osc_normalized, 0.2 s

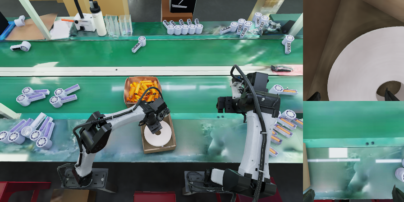R 274 -357 298, 46 0 -89, 1 -100 1, 92. L 293 -25 33, 13 -14 -98, -83 -56 -3, 75. Camera -104 -45 946, 52 3 -85, 3 -100 -2

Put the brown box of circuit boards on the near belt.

[0.000, 0.000, 0.000, 0.000, 0.000, 0.000, -1.00, -0.002, 0.001, -0.029, 0.000, 0.000, 0.000, -0.64]
